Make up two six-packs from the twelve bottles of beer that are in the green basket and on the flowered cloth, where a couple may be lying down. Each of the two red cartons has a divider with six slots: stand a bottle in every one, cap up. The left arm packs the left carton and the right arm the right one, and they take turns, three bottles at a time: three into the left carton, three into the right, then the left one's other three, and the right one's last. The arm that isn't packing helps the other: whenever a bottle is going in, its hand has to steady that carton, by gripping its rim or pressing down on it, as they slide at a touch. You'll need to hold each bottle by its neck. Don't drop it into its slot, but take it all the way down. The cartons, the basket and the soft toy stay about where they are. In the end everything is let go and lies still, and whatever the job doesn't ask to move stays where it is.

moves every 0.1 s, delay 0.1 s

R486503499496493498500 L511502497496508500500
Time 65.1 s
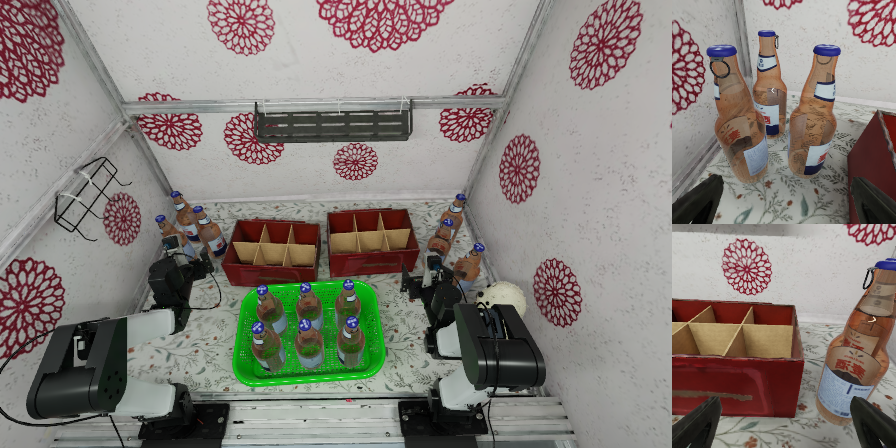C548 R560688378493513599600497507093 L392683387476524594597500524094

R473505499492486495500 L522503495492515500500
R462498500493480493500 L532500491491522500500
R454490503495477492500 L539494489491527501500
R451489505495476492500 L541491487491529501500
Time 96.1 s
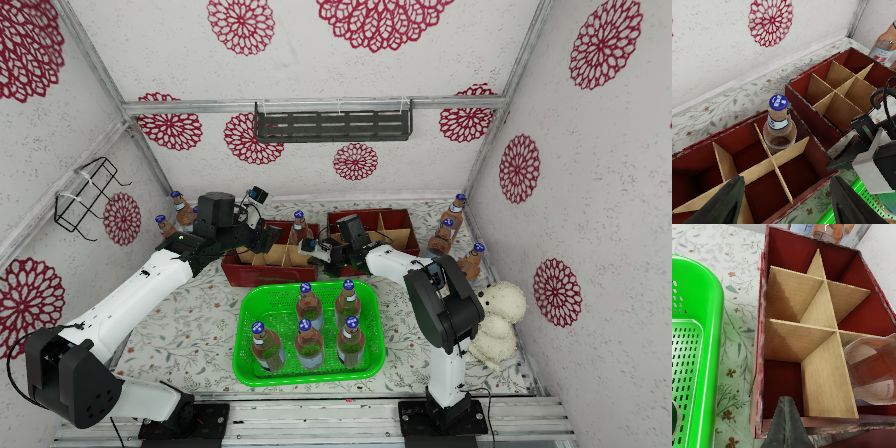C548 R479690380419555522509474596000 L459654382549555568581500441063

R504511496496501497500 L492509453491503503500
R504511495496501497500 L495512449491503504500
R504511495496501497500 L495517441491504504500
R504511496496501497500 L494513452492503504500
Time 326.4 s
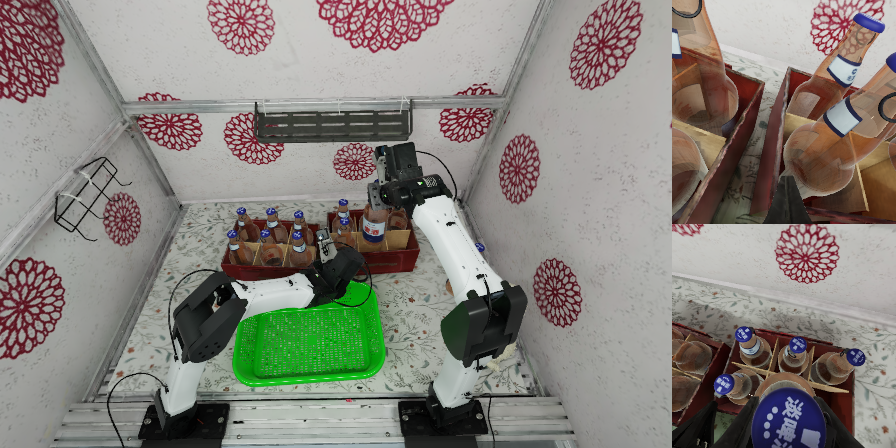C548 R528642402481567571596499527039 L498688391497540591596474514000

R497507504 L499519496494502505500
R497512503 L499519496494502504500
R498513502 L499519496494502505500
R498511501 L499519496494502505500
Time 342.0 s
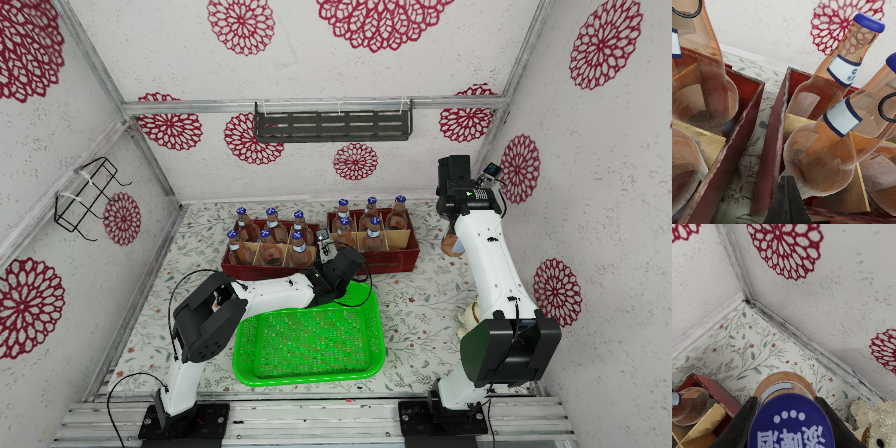C548 R586641386558562553566503425041 L498688391497540591596474514000

R471494520498477502490 L499519496494502505500
R462491525499472503490 L499519496494502505500
R457488527501469503490 L499519496494502505500
R454490529501468503490 L499519496494502505500
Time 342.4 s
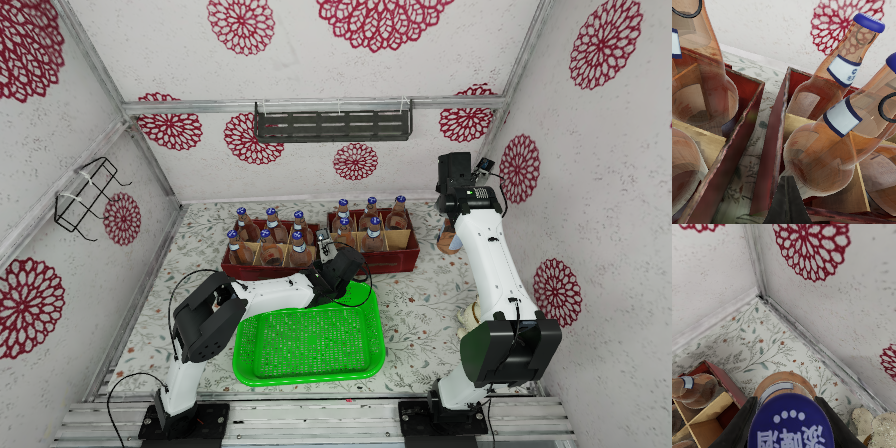C548 R581639389550562560577501436041 L498688391497540591596474514000

R454494527500468503490 L499519496494502504500
R454495526499468503490 L499519496494502505500
R453498526498468502490 L499519496494502505500
R452500527498467502490 L499519496494502504500
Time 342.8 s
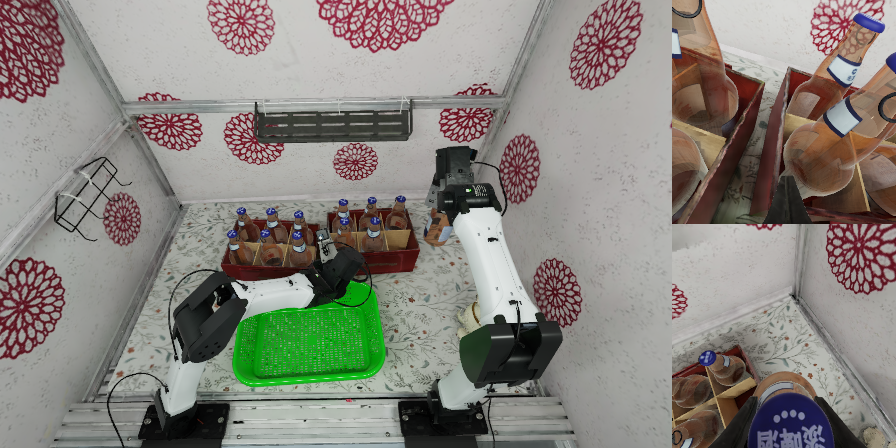C548 R572636393534563570590500456041 L498688391497540591596474514000

R451504525497467501490 L499519496494502504500
R451507524496466501490 L499519496494502505500
R451507523496466501490 L499519496494502505500
R453506521497468502490 L499519496494502504500
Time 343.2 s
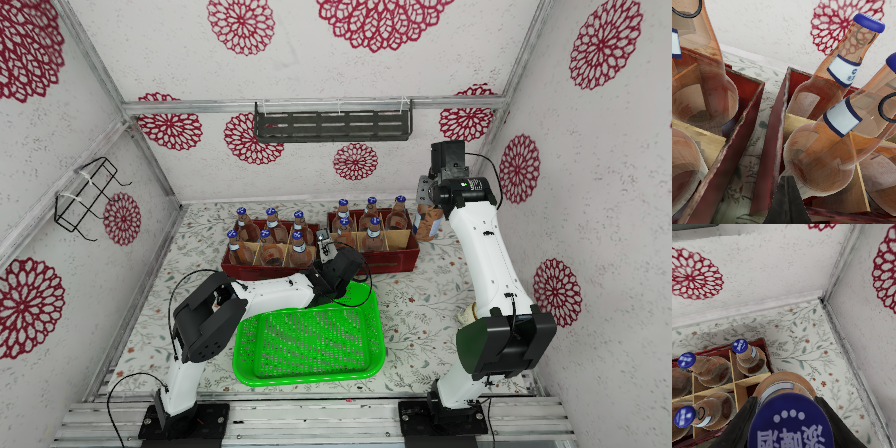C548 R563636398518564574598497479041 L498688391497540591596474514000

R460505516497473503490 L499519496494502505500
R465508514498478504490 L499519496494502505500
R469510513498481504490 L499519496494502504500
R473510512498484504490 L499519496494502504500
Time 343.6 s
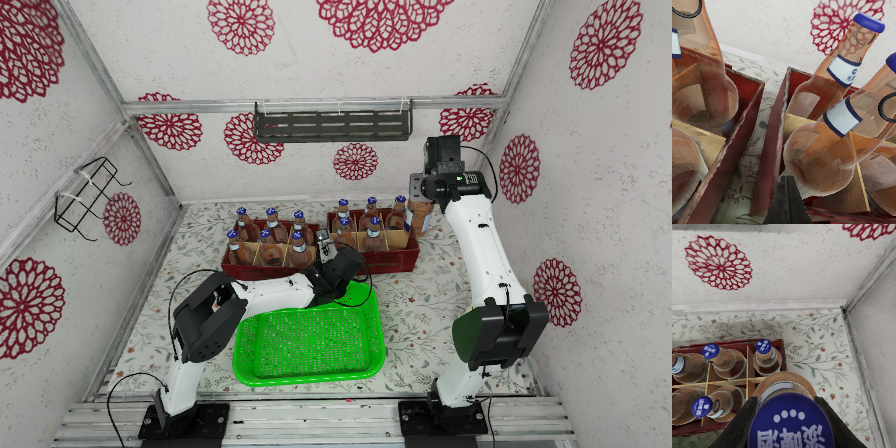C548 R557636402507565575600494496041 L498688391497540591596474514000

R475512511499486505490 L499519496494502505500
R477512510500488505490 L499519496494502505500
R478511509501489506490 L499519496494502505500
R479514508500489506490 L499519496494502505500
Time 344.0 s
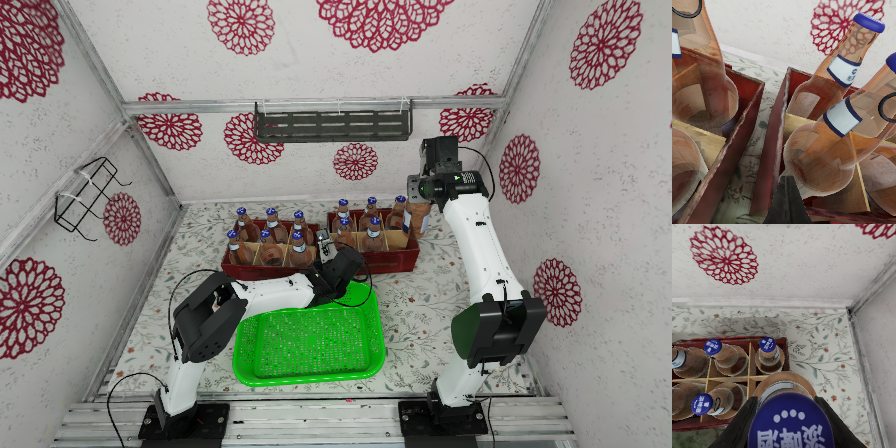C548 R556638403505567574600493499041 L498688391497540591596474514000

R479516506500489506490 L499519496494502505500
R479515504499489506490 L499519496494502504500
R480511503500490506490 L499519496494502504500
R480505503501490506490 L499519496494502505500
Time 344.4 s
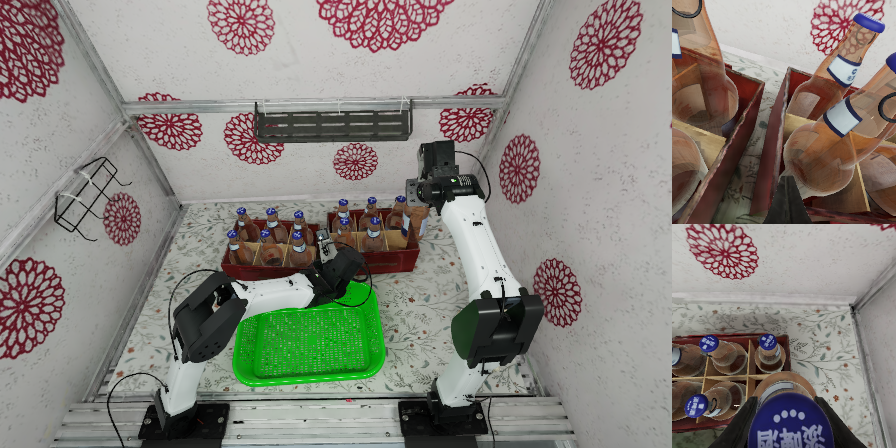C548 R556642404504568573600493500041 L498688391497540591596474514000

R480502504502490506490 L499519496494502505500
R480500503502490506490 L499519496494502504500
R480501503502490506490 L499519496494502505500
R480501503501490506490 L499519496494502505500
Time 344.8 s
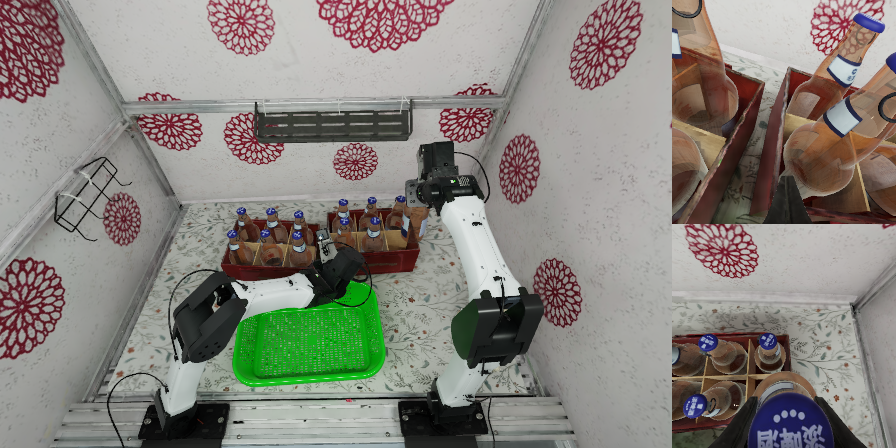C548 R556643404504568573600493501041 L498688391497540591596474514000

R481501502501491506490 L499519496494502504500
R483499501501492506490 L499519496494502505500
R487499501501494505490 L499519496494502505500
R492499500500496503490 L499519496494502504500
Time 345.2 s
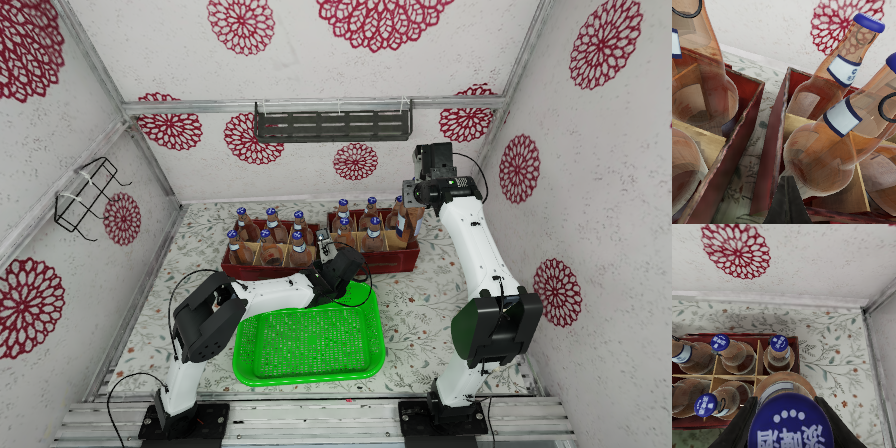C548 R552643405498568574600496506041 L498688391497540591596474514000

R496499499 L499519496494502505500
R499498499 L499519496494502505500
L499519496494502505500
L499519496494502504500
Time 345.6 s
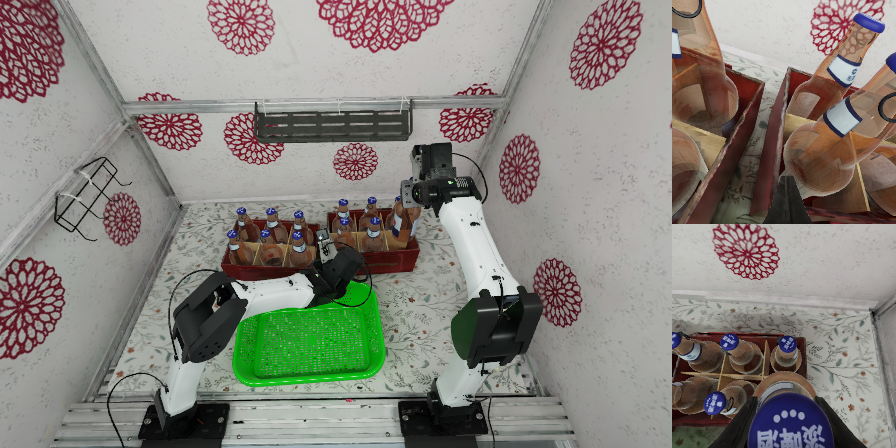C548 R551643405495568574600498509041 L498688391497540591596474514000

R501501503502501500490 L499519496494502504500
R501504506 L499519496494502505500
R501508506 L499519496494502505500
R501511504 L499519496494502504500
R501513503 L499519496494502505500
R501513501 L499519496494502505500
